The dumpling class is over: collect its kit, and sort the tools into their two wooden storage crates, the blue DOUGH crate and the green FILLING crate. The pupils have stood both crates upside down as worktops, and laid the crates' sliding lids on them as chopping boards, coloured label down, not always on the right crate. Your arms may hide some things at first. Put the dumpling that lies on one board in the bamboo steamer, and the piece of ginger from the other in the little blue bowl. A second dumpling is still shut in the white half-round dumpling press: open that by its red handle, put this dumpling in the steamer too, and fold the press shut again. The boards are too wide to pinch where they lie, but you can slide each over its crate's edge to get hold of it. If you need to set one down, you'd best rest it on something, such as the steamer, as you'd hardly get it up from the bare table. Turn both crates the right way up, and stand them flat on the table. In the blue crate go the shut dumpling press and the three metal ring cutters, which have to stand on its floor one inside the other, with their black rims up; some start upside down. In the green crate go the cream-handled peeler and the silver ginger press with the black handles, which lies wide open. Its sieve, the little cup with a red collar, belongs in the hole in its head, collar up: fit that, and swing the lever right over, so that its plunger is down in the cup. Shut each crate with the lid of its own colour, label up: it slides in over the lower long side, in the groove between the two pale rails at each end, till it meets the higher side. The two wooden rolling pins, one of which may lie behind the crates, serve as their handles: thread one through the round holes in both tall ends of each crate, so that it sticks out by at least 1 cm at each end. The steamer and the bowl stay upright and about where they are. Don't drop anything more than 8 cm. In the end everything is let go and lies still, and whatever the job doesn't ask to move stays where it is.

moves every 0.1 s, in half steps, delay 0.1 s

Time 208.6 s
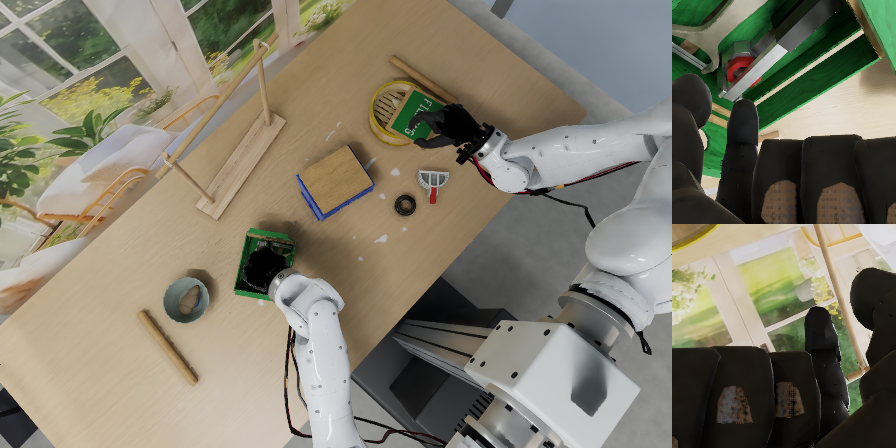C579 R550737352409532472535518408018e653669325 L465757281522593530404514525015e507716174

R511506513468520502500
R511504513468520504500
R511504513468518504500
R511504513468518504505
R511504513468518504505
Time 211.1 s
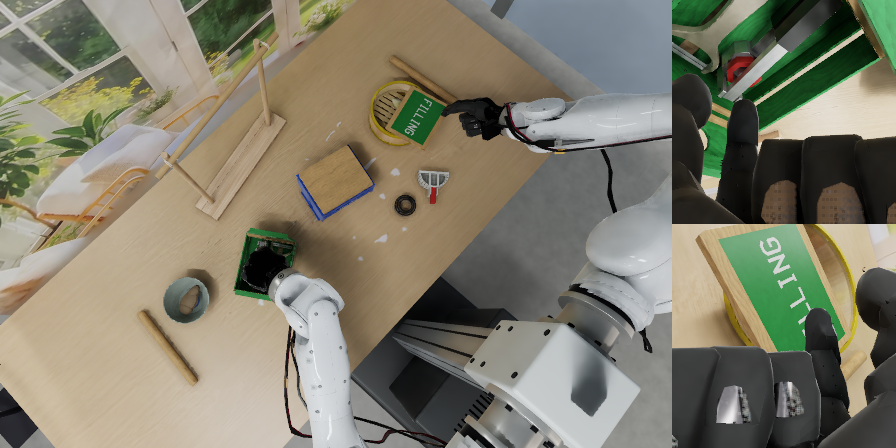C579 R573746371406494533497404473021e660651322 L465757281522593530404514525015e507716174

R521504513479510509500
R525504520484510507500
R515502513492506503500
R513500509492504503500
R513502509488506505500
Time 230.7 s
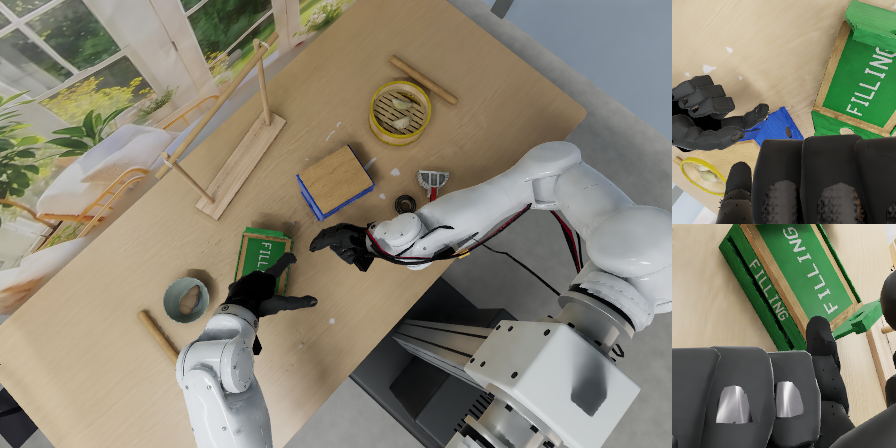C579 R492744285401490487512402484037e614704318 L480720258578562491463557573088e483688157

R529448518516482503509e536472526 L498504506503484482500
R534438528518482505505 L494508506503482480500
R536442532518480503510 L494510506501482480500
R538448538518480503509 L494510506501482478500
R536456540518482503500 L494508506503484480500
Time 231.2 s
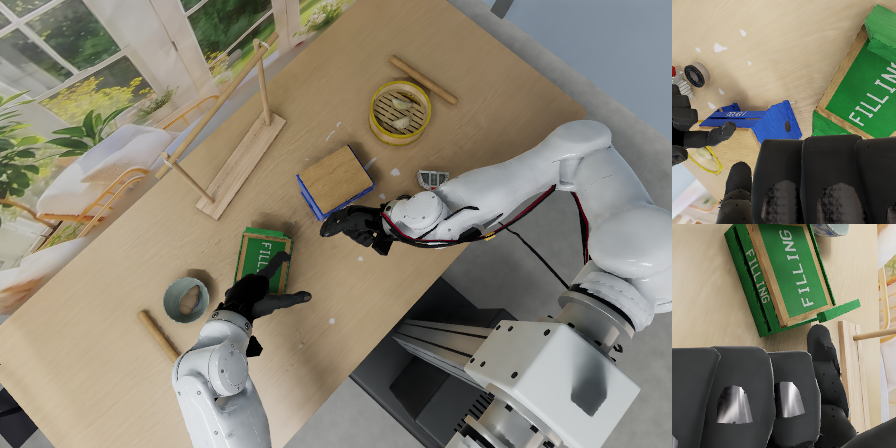C579 R503731293406492467518406471053e625693325 L479721260589546506463562569088e485690155

R539466543516480503510 L494508504503482480500
R541472549516480501510 L496508506501482480500
R541478555518482499505 L496510506501484480500
R541484553518480501510 L494508506503482480500
R544492557518480499509 L494508506501480478500
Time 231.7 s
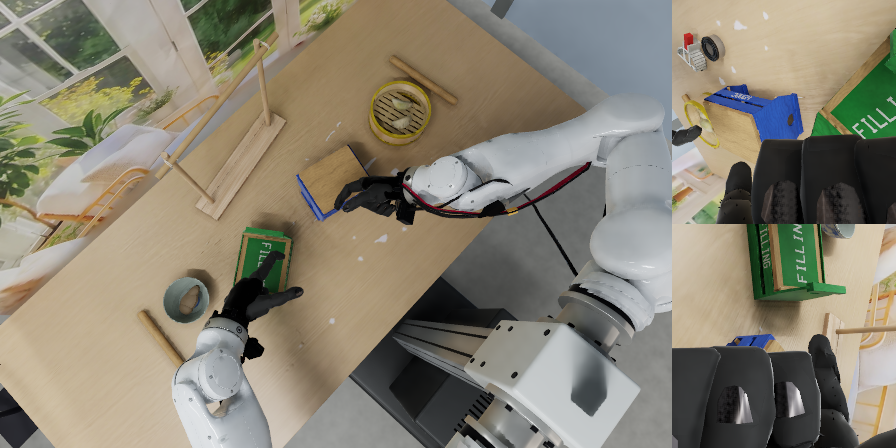C579 R512726303413496450525411463067e636680330 L478723262593532520464567565088e488692154

R542500557516482497500 L496508504501482480500
R543508555518482497507 L494508506503482478500
R547514555522478497506 L494510506504480474500
R533512542516484497500 L494510506501484482500
R533518542518484497505 L494510506501482480500
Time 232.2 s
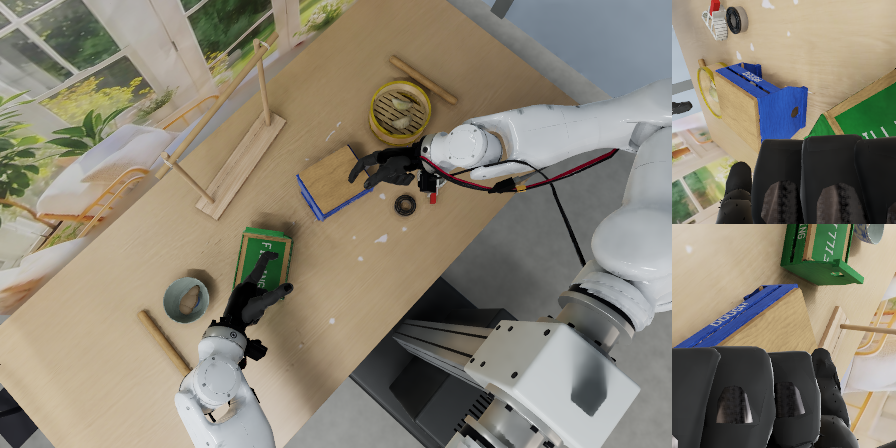C579 R523727316424508436531417453076e644669330 L477725263593514535467572560088e491695152

R539526543522476497505 L494508508504478474500
R530522536514486497500 L496510502501484482500
R528526532516486499500 L496510504501484482500
R538534534524478498500 L494508508504478474500
R545546545526476496500 L496512508504474470500
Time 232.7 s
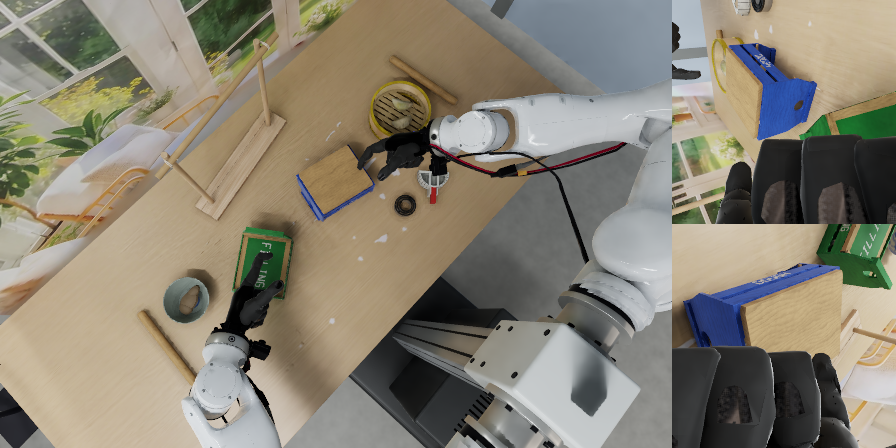C579 R531734325437522425539426445080e647666329 L475726265586494551472577557088e496699151

R544544541526474496500 L494512506504474470500
R540542539524478496506 L494512508504474470500
R536538534522480497506 L494512508502474470500
R519536519514486497500 L494512506502474470500
R506534506506494498500 L496510508504474470500
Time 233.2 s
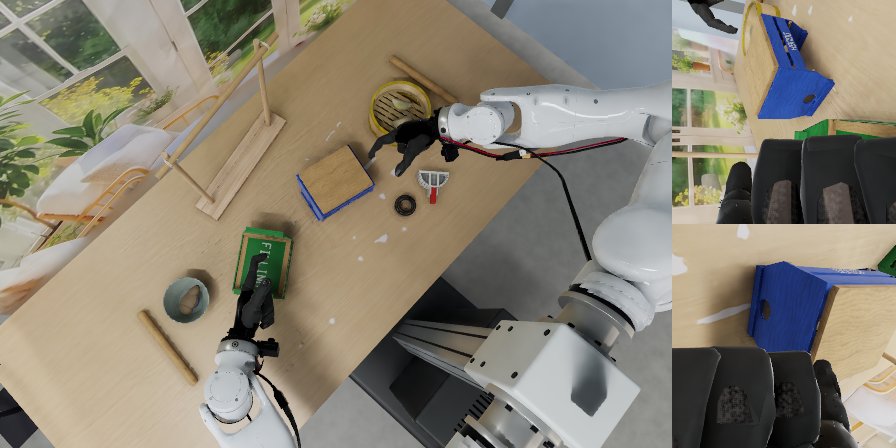C579 R540744333453540421549437440085e648665329 L473729266567472569480583553088e504705150

R494528496 L497508508506476470500
R494524496 L499504510506476472500
R496514496 L497504510504476472500
R498506496 L499504510506476470500
L500500506503486484500
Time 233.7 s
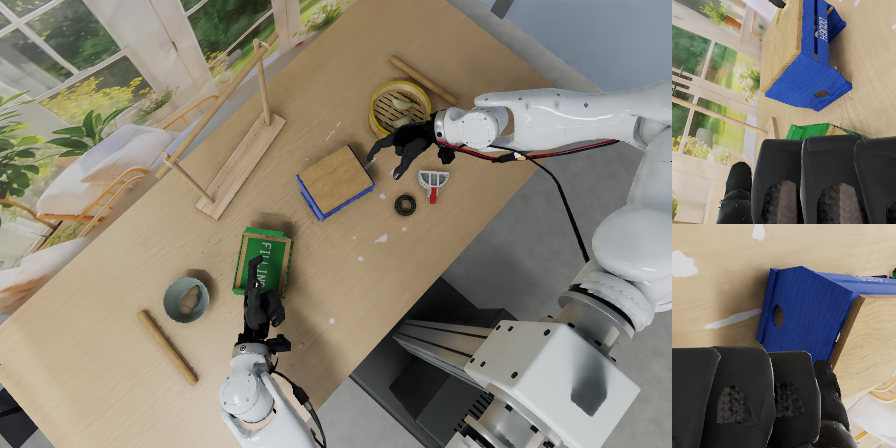C579 R539748333454540421550438440085e646668329 L471731269539455580490585552088e513710151

L504496502
R487502491 L502492502
R475502484 L502494502
R467500478 L502494502
R467498478e484526501 L502496502
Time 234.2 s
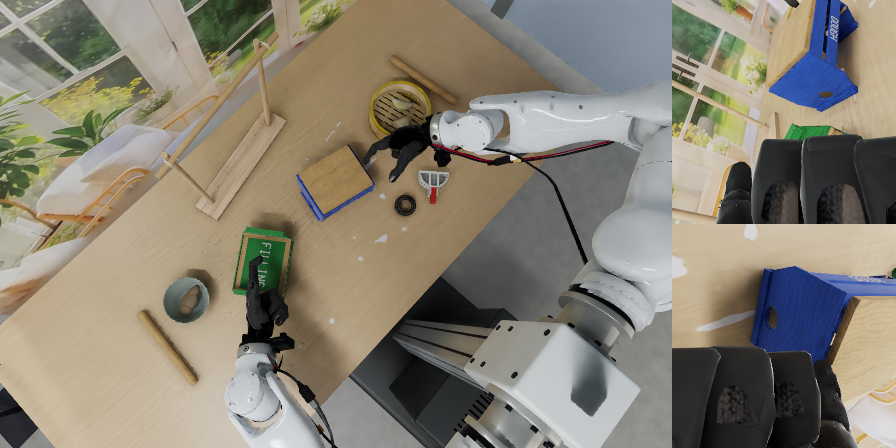C579 R535749330454540421549437440085e644670330 L471731269537455581491585552088e516712152

R469496478e486526499
R475498480
R479500483
R489500489
R491500489
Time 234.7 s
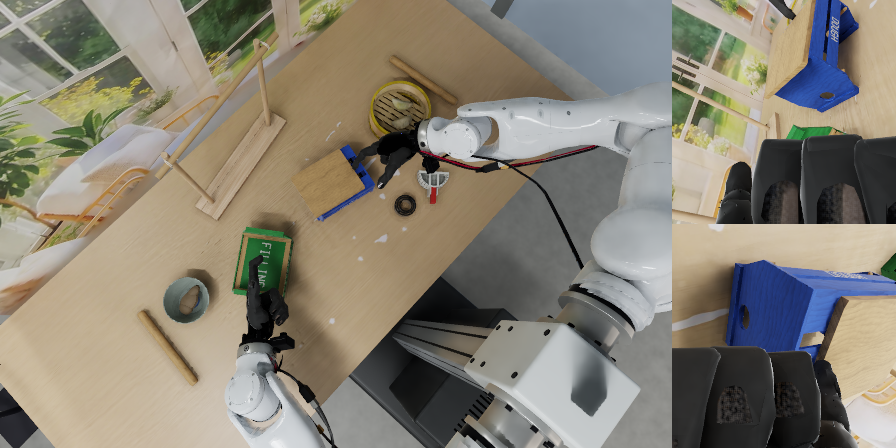C579 R529748327454540421550438440085e641674330 L471731269537455581491585552088e516712152

R489500489
R487500487
R487502489
R487502489
R493502492
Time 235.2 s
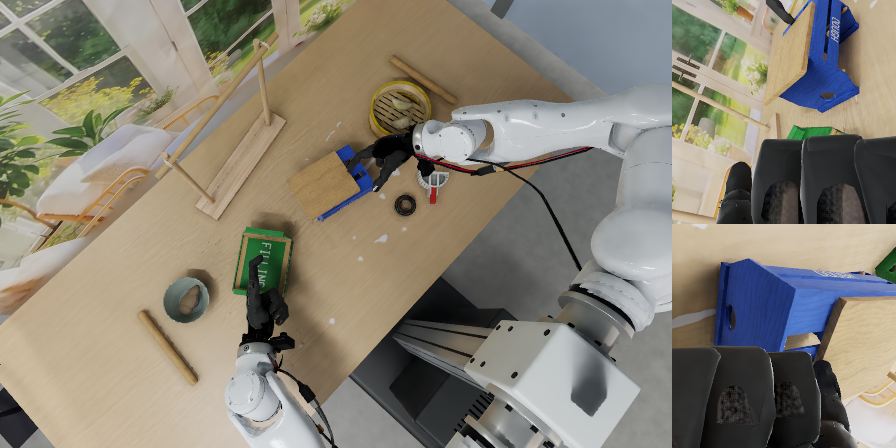C579 R526748325454540421550438440085e640675330 L471731269537454581491585552088e516712152

hold
hold
hold
R508482501498500498500 L507474516504500494500
R514462505496502498500 L514448533509502491500
R517464513494506498500 L517434541511504489493
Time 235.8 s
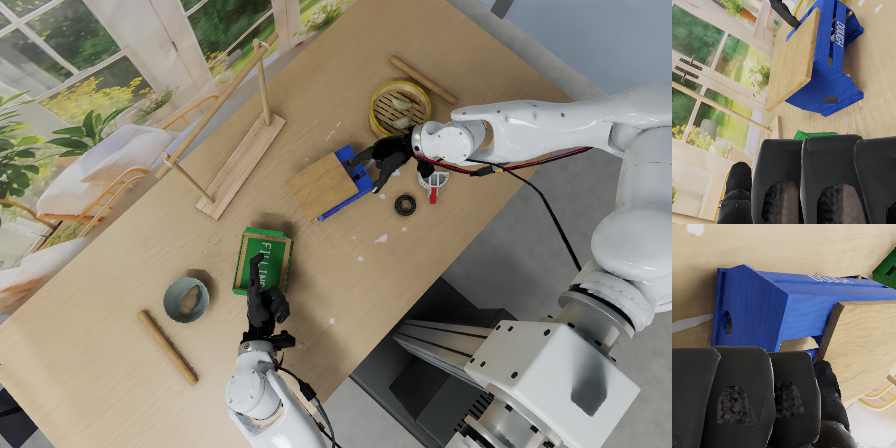C579 R528746325454539420548436441085e640674330 L473726272536451579494584554088e516713154

R519476515492506497500 L516438539509504489493
R525486514488506497500 L518440539509504489500
R515490511494504500500 L510462525506502494500
R523494515492508497500 L512460525506502494500
R533494520484512495500 L514452533507502490500
